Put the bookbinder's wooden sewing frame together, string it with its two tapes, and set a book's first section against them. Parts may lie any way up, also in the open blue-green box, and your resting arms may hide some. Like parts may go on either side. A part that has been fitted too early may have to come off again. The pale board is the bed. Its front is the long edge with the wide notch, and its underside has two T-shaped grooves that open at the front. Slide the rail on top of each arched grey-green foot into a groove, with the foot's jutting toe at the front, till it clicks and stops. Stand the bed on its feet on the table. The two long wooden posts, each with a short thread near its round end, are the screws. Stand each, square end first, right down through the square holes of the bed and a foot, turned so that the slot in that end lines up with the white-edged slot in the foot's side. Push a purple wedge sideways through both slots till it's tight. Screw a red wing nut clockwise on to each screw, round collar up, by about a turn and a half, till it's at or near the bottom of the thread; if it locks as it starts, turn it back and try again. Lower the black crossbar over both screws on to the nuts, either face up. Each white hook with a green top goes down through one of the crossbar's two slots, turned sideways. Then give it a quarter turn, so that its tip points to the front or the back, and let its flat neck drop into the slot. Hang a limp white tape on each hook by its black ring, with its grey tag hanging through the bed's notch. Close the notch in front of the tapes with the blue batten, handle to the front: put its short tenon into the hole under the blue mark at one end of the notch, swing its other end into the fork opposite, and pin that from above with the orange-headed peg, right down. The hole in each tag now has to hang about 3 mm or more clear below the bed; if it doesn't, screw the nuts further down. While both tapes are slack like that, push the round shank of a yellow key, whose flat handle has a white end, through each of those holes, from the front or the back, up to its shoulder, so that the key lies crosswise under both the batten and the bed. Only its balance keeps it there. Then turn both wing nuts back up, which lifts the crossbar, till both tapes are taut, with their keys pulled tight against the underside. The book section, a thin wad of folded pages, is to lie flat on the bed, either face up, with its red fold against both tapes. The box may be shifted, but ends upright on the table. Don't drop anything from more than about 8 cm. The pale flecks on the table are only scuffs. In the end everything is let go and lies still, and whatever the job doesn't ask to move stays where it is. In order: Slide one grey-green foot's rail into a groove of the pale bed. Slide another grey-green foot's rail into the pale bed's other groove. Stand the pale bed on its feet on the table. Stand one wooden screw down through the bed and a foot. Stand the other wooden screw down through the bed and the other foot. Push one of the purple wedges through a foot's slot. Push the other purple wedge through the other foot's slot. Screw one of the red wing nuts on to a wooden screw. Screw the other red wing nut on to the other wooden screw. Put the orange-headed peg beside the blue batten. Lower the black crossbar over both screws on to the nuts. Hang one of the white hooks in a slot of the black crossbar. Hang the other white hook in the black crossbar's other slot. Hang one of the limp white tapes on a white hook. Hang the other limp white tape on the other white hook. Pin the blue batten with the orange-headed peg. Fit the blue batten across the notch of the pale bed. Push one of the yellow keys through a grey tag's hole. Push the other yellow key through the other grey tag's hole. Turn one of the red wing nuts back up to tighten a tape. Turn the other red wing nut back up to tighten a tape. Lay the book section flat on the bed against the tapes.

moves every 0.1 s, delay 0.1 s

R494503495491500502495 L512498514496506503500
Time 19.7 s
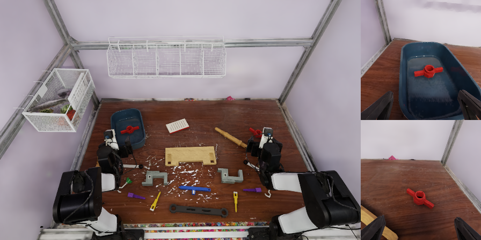C551 R598692380527528592596487476089 L430693382494526596599493508089

R489506490482500504495 L523495528492511506500
R484507484473500506491 L538486542487519511500
R482509480468501507494 L551483547483525513500
R483521473461501507491 L558486537479528515500
R485532466456502507493 L561492524475529516500
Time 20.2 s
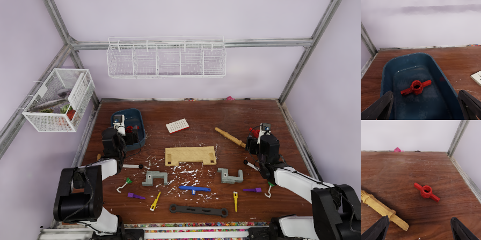C551 R592689378522549584598489481076 L443681398510533594599505488089

R485534461454502507490 L556498507475527515500
R483532459454502507493 L550499497477524514500
R482532457453501507491 L542500487479522512500
R482529455454501507494 L539499482481521511500
R482525453454501507490 L546499478482525511500
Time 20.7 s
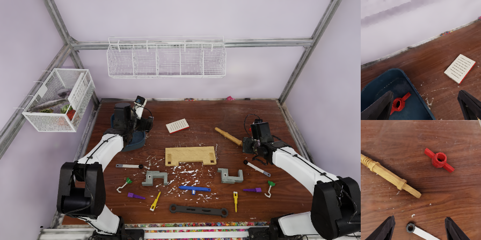C551 R585696371515584552599491486061 L462673401528554579589516457089

R482520453455501507493 L554501475482529512500
R481517453456501507490 L559515475482532512500
R481514452456501507494 L559528475482533512500
R480512451456500507491 L553543474483531511500
R481509450455500507494 L549548475485529510500
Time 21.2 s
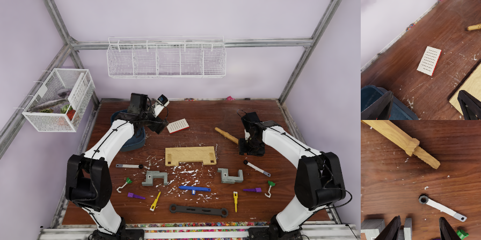C551 R577702363506599509599495490046 L484677394544572554564517425089

R482506451457500507491 L549549472487530509500
R482503453458500506494 L552547472488532507500
R486499457465500505495 L553546469489533506500
R489496462470499504500 L552546465489534505500
R494493468478499503500 L544541464490531503500
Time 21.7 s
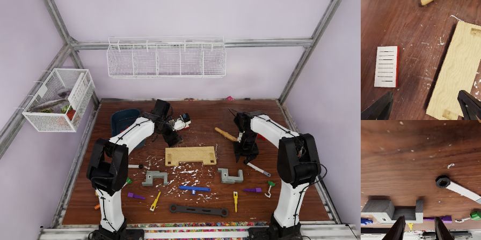C551 R571707354498596471599499490036 L503698383549584523529509405089

R497491474484499501500 L538535466491528502500
R499491479488499500500 L528524473493521500500
R499492481490499500500 L521516479494516499500
R499493483491499500500 L513507486496510499500
R500493484491498500500 L508502492497506498500
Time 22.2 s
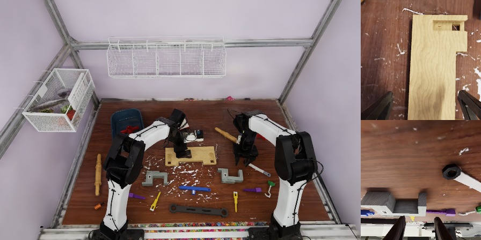C551 R570707352496594465599500489036 L513710373549587504504502400089

R500494485492498499500 L506499495497504498500
R501495488493499499500 L505499496497503498500
R501497490494499499500 L505499496497502498500
R502498494496500499500 L504500496497502498500
R501499497 L504501496497502499500
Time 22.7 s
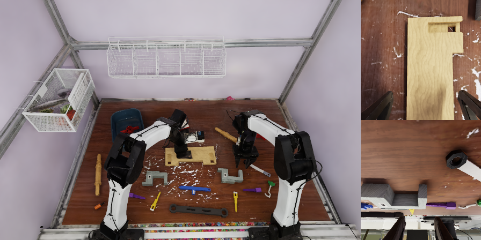C551 R570705348497591458600499491036 L514709373550587503502502400089

L503501497
L502500498
L501500498
hold
hold
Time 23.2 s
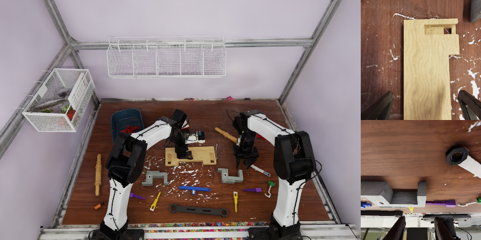C551 R570705348497590457600499491036 L514709372550586500501500400089

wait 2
R500509498 L504503500
R500517495 L508507499
R501525493500501500500 L510511499
R500528493 L510513500
R499525498 L507513502
R499522500 L504513503500497501500
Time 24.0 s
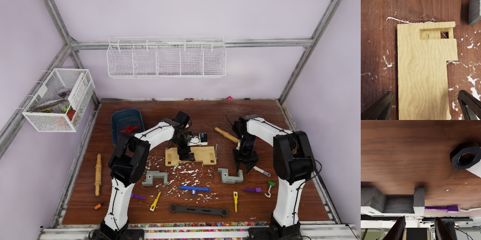C551 R571711345498590456600498491036 L518712371551586499498500400089

R498518501 L501514502500497501500
R498516500 L500516502500497502500
R498515500 L499516502501497501500
R499515499 L498517501
R499512499 L496515500500498502500
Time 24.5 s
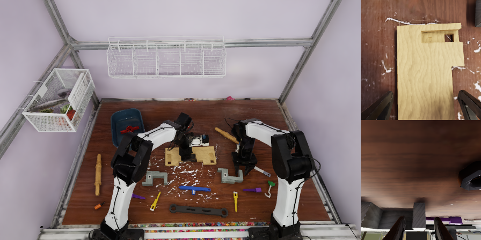C551 R570716345497590457600499492036 L519715371551586499499500400089

R499509499 L496512500500498502500
R499506499 L496509500500498502500
R499505499 L496508500500498502500
R500504499 L496508500500498502500
R500503500 L496508500500498502500
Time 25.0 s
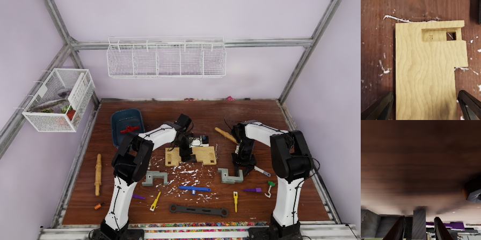C551 R570717345497590458600499491036 L520716372551586500499500400089

L496507499500498502500
L496505500
L498503500
hold
R500500499499500500465 L500500501500500500474
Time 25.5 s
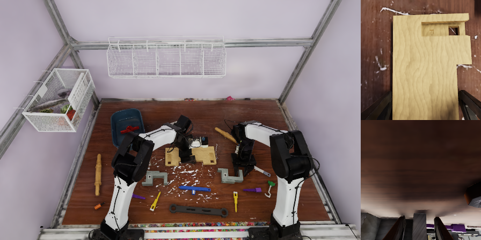C551 R570718345497591458600499490036 L519718371550587501501500400089

R500500499499500500465 L500500500499500500474
R500499499499500500486 L500500500499500500486
R500499500499500500488 L500499500500500500487
R500499500499500500488 L500499500499500500487
R500499500499500500488
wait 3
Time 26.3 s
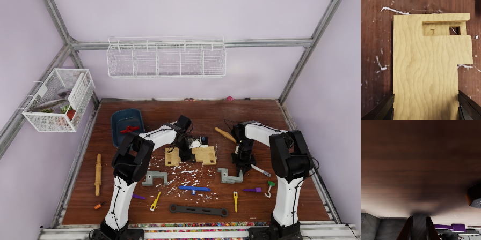C551 R570718345497590457600499490014 L519718371550587500501500400077

hold
hold
hold
R499484501501499501490
R497468502502498503490
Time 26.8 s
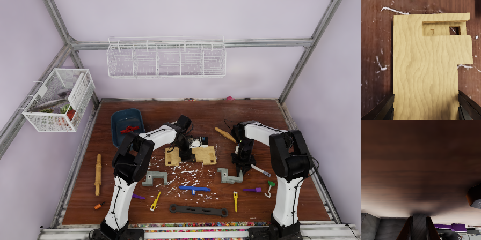C551 R570718345497590457600499490014 L519718371550587500501500400077

R487456508509494511490
R478448513516490519490
R471443514522486526490 L501487498500502500490
R467443516525484529490 L502475497500503499490
R466445515526482529490 L503476493501510499490
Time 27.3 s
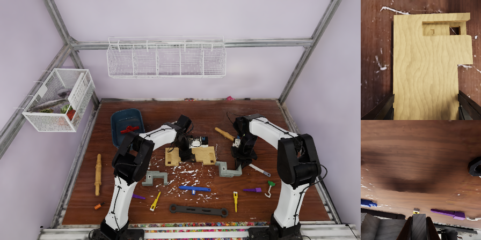C551 R564703349483594469598518500014 L518718371548588498501497400077

R466448515527481528490 L506480490503518498490
R466451516531479527490 L508486489504521497490
R466451517534478527490 L510493488503521496490
R466460518536477527490 L509496490502515496490
R466470516535477527490 L507495493502510496490
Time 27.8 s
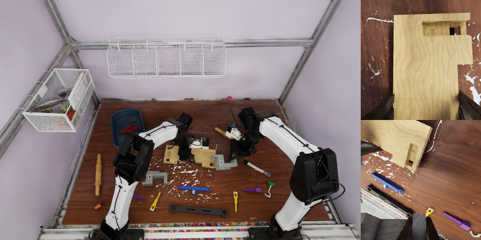C551 R554688352460591491587540530014 L518716367546588489483497401077

R466486518535477526490 L507491498503506496490
R464494521537476526490 L507489500503505496490
R466500523537478524490 L507489501503504496490
R468500525538480523490 L507489501503503496490
R470500522540480523490 L507490502503502496490
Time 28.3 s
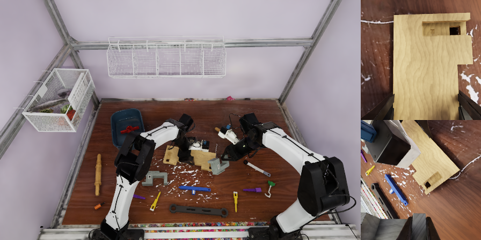C551 R546694354441581502566546559014 L518716366546588488479497402077

R471501517543479524490 L506491502502502497490
R472498508546478524490 L505492503502501497490
R473495503549477524490 L503492504502500498490
R476487498550477524490 L501495502
R478481496550478523490 L500496501
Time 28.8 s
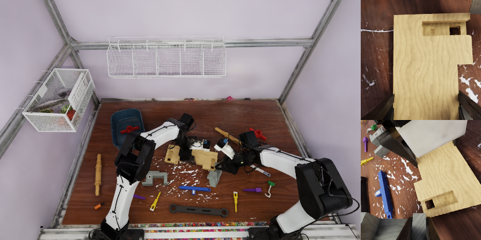C551 R540707349425565512543533584014 L519715366547587488477499403077

R481475496545481521490 L502495501
R484472498540484518490 L501496501
R486468505532488514490 L500497501
R488468509525492511490 L499497501
R490471509520494508490 L499497501
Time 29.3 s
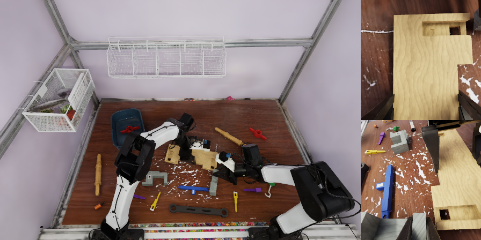C551 R537708345415550517526512596014 L520715367548587488477499403077

R492474506516495507490 L499497500
R493477504514496506490 L499498500
R494478504513496506490
R495481503511497505490
R497488503507498503490 L499502500
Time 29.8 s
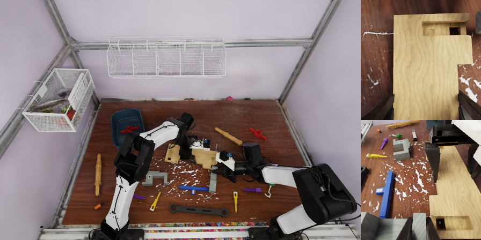C551 R536702347413545519523503597014 L520713367549586489478500403077

R498495502503499502490 L499503499
L499502499
L499502500
R501502500 L499502500
R501503499 L499502499
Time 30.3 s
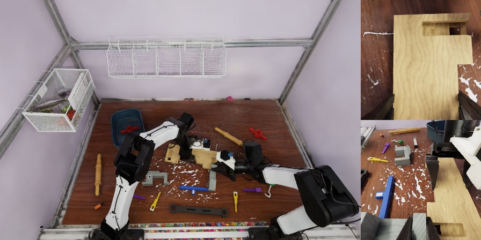C551 R535700347411542520521499598014 L520713367549586489478500403077

R501503499 L499502499
R501503499 L499502500
R501503500 L499502500
R501502500 L499502500
R501502500 L499502499
R501502500 L499502500
R501502500 L499502500
R501502500 L499502499
L499502499
L499502500
L499502499
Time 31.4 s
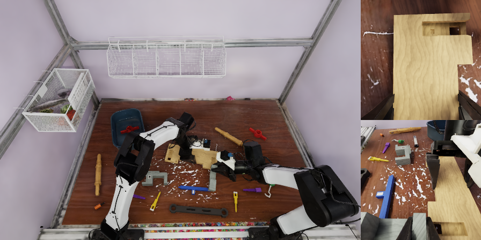C551 R535701347411542519521500598014 L520713367549587489478500403077

L499502499
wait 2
R501500509
R502500515
R501499519
R501495519
R500494516503500501490
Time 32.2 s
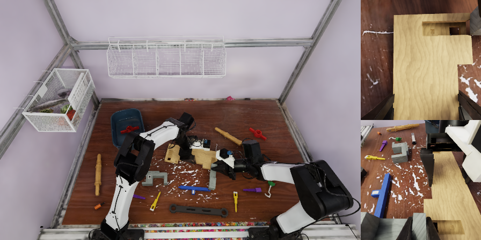C551 R536703350412544518522504598014 L520714367548587489478500402077

R501493517505500501490
R501492517506500500490 L501500497
R502492519506501500490 L501500497
R502493520506501500490 L501500496
R503493522507501500490 L502500495
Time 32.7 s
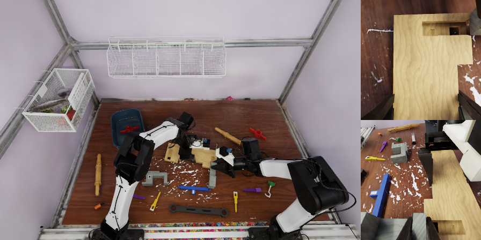C551 R536703351411543515520507598014 L520714369548587491479502402077

R503493521508501500490 L502500495
R503493519508502499490 L502500494
R503493519509502499490 L502500494
R503493519509503499490 L502500494
R503493519509503499490 L502500494
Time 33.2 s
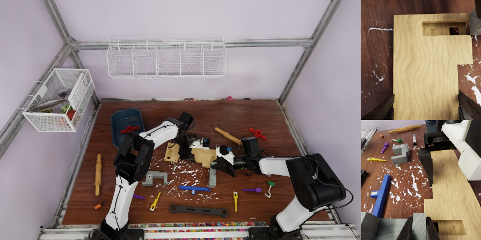C551 R536704352410543513519509598014 L519714369548587492479502402077

R503493519509503498490 L502500494
R503493518509503498490 L502500494
R502493517509503498490 L502500494
R502493515509502499490 L501500493498502499490
R501493515509502499490 L501500492498502500490
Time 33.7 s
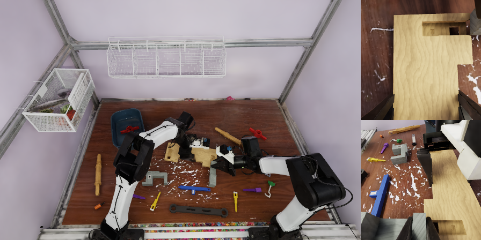C551 R536703352411543514519508598014 L520714369549587493480503402077

R501493515508502499490 L501500492498502500490
R501493514508502499490 L501501492497502500490
R501493514508502499490 L501500492497502500490
R501493514508502499490 L501501491497502500490
R501493514508502499490 L501500491497502500490
R500495506506502499490 L501501491497502500490
R498496500505501499490 L501501491497502500490
R497497495503500499490 L501500491497502500490
R497497494503500499490 L501501491497502500490
R498496492505501499490 L501501492498502500490
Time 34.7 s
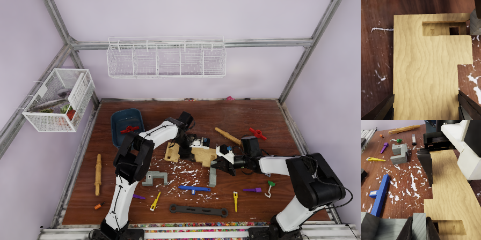C551 R536704352411543513518508598014 L519714369548587492480502402077

R498494491506502499490 L502500494
R498493491507502499490 L503499495
R498491493508503499490 L502499498
R497489495507502499490
R496487496507502499490 L500499502
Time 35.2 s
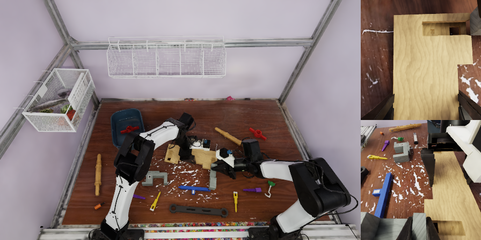C551 R536703349412544517520503598014 L520714367549586489478499402077

R496488498505502500490 L499500503
R497490499505501500490 L498500504
R498495496 L498499508503498501490
R498499491 L496497519505496500490
R498500489496499501490 L496497521506496500490
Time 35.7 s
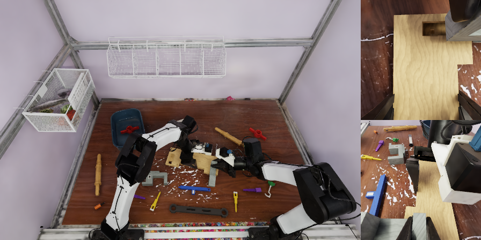C551 R536700351413544523523495597014 L521715361548586482473495404077

R497500489496499501490 L496497520506496500490
R497500489496499501490 L498497517505497500490
R498502489496499501490 L500497512504498500490
R499503491496499501490 L501497507503499500490
R500503494497499500490 L500500503
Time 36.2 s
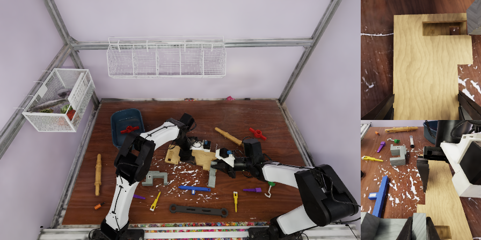C551 R535700350413543522522496597014 L521714366549586488476500403077

R499501497
R499500497
R499500498
hold
hold
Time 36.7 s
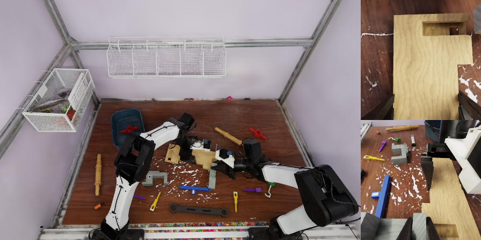C551 R535700349413544521522498597014 L520714366549587488476500403077

hold
hold
hold
hold
hold
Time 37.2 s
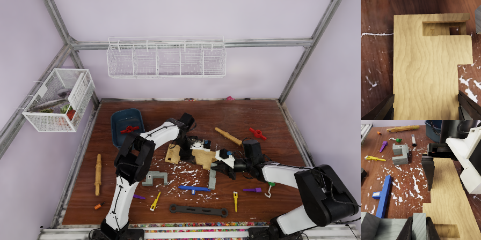C551 R535700348412544520522499598014 L520714366549587488476500403077

R501501506500501501490
R503502511499501502490
R503503514
R503504515
R504503516
R504503515
R503503512
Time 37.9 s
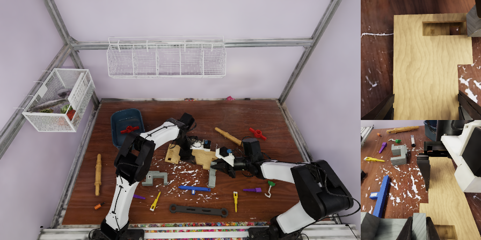C551 R535701351412543519522501598014 L520714366549587488476500403077

R503503512
R503502513
R503502513
R504502510
R503503506
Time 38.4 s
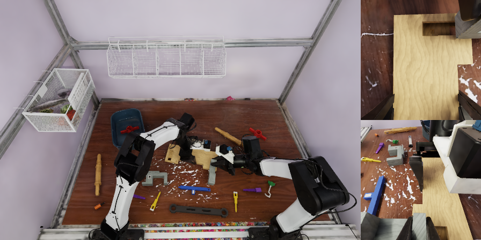C551 R535701354411542519521501598014 L520714366549587488476500403077

R503504505
R503504505
R503504505
R503503505
R501500504
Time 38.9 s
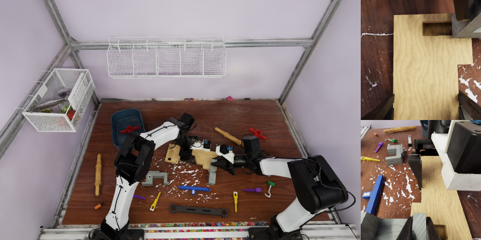C551 R536702354412543519522501598014 L520714366549587488476500403077

R501500503
hold
hold
hold
hold
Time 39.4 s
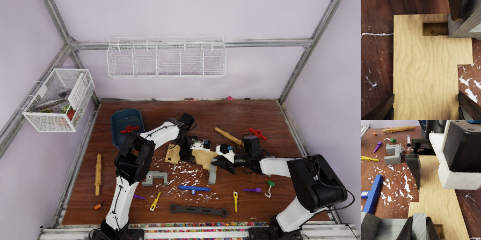C551 R536702355412542520522500598014 L520714366549587488476500403077

R501500504 L500501498
R502500509 L501501497
R502500510 L501501496499501500490
R502500508 L501499497
R502499506500500500490 L501500493498502500490
R502498507 L500501489496503501490
R502498508 L499502483494504502490
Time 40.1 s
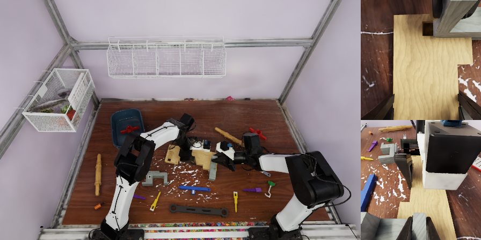C551 R537702360412543521523499597014 L520714366548587487477499403077

R502498509501500500490 L498503479493505502490
R503496514504502499490 L497504477492505502490
R506494520508503498490 L497504475491505503490
R508492527511505497490 L496504478492505502490
R510489533515506496490 L495504481493504502490
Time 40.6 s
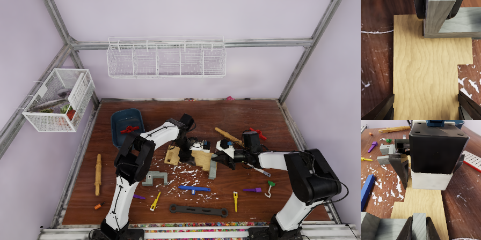C551 R537702361411542520522501598014 L520714365548587486477497403077

R511489539514506496490 L495504482493503502490
R512490544513505497490 L495504481493504503490
R513491549512505497490 L496505474491505503490
R515492549512504496490 L497505467489507504490
R514490542514505496490 L497506462488509504490
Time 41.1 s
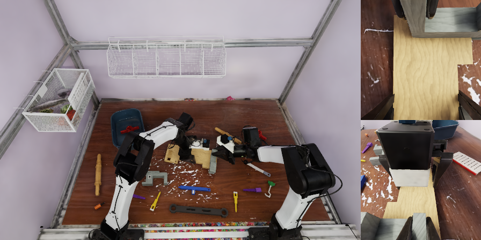C551 R538702368411541518520500598014 L519714368549586490481500402077

R516488540515507495490 L498506456486511504490
R518487540517510494490 L497505458487512503490
R519485542518511494490 L496505461488511503490
R515488534514509495490 L497504467490510503490
R512490528511508496490 L498503472492509502490
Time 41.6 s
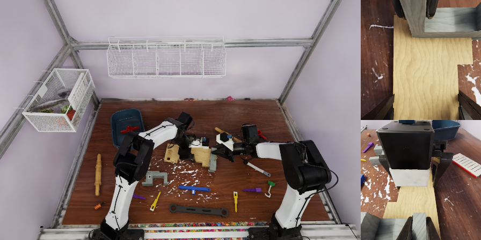C551 R538702370410541517518500598014 L519714369549587492483500402077

R510492524509507497490 L498503476493508502490
R509492522508506497490 L498502477494508502490
R509494519506506497490 L499502481495507502490
R508495517505505497490 L499501484496507501490
R507496514503505497490 L500501487497506501490
R506497512502504498490 L500500489499506501490
R506498509501504498490 L501500492500505501490
R505499507500504498490 L501499495501505500490
R505499507500503498490 L501499495501505500490
R505499507500504498490 L501499495501505500490
R505499507500504498490 L501499495501505500490
R505499507500504498490 L501499494500505500490
R505499507500504498490 L501499494500505500490
R505499507500504498490 L501499495500505500490
R505499507500503498490 L501499495500505500490
R505499506500503499490 L501499495500505500490
R506497508503504498490 L501501485497505501490
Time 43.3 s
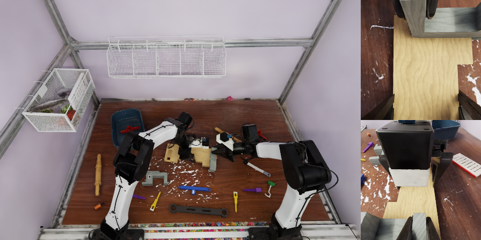C551 R538702370410541517518500598014 L519714369550586492483500402077

R508495510507506498490 L502503476493506502490
R511492514511508497490 L501504466490509502490
R513489518514510496490 L500505456487511503490
R515486523517511495490 L499506447483513504490
R516482530521513494490 L497507439480514505490
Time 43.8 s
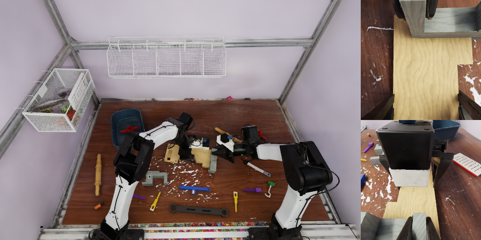C551 R538702368411541518520499598014 L520714368549587490479500402077

R518483541520511494490 L495507446481511505490
R517483549519508494490 L493506457483507505490
R516482551521507494490 L493506455482507505490
R515482548523507494490 L493507450481508506490
R517482546524509493490 L493509442479509506490
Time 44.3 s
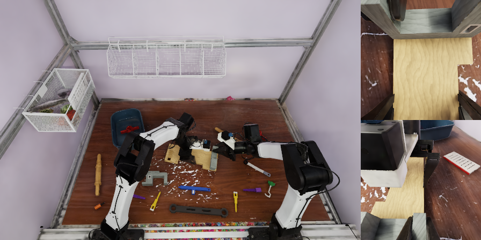C551 R540701372411541520522500597014 L520713367549586488476500403077

R519482547525510493490 L493510437477510507490
R514485537520508494490 L493509449481508506490
R509488529516506495490 L493507460485506505490
R509489529516505495490 L493507461485506505490
R508491523512504496490 L495506468488504504490
R506493518510503497490 L496505475491503503490
R505495514508503498490 L497505480492502503490
R505495514508503498490 L497505480493502503490
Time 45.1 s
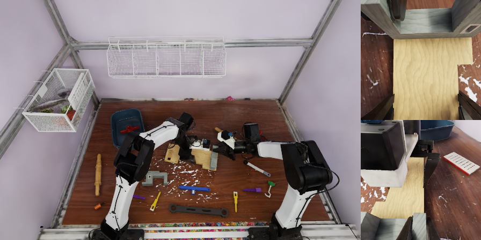C551 R540701372411542520522500598014 L520713367549586488476500403077

R504497511506502498490 L498504484494502502490
R503498509505502498490 L498503487495501502490
R503499507503502498490 L499503490496501502490
R502500505502501499490 L499503493498500501490
R501501502501501499490 L500502496
R501502500500500499490 L500502498500499501490
R500502500 L501501499
R500502499
R501502500
R501502500
R501502500
R500502500
R500502500
R500502500
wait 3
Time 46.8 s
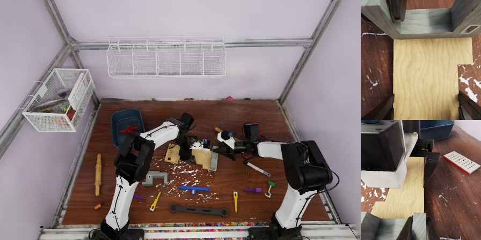C551 R540702372412542520522500597014 L520714367549587489476500403077

hold
R500501500499500500514
R500500500499500500514
R500500500500500500512
L499498503
L499498504
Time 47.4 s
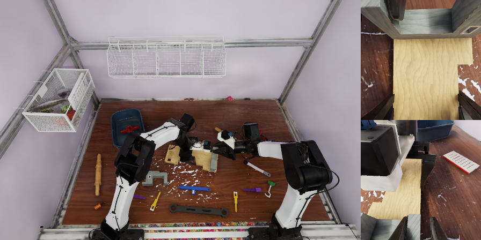C551 R540702372412542521523500597026 L520714365548587487476499403077

L500498504
R510495498 L499499504
R520490496 L499499503
R526482495 L499499503
R526475493 L500499502
R517460492 L502504498501497500490
R510448493503498502500 L504510494501495500490
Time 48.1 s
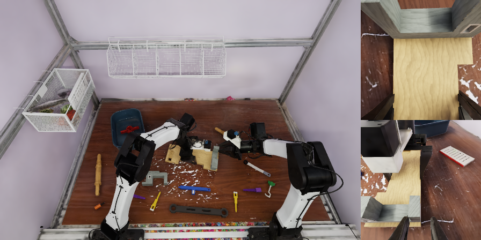C551 R549699373413544522525501597027 L521714366548587488477500403077

R502449491502497503500 L503513496501494500490
R497459486498497503500 L506509504503494499490
R496477484495497503500 L508502509505495498490
R496488484494497503500 L507501508504496498490
R496492486496497503500 L506501507504497499490
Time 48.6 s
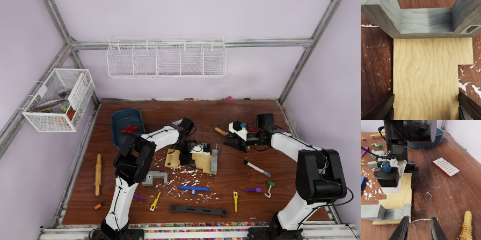C551 R550687373413544524525496597027 L520718363548587489482498402077

R496491489497498503500 L505501506503498499490
R496490490498498503500 L505501506503498499490
R496490490499498503500 L505501506503498499490
R497490491499498503500 L504501505503499499490
R497493493499498503500 L503500504
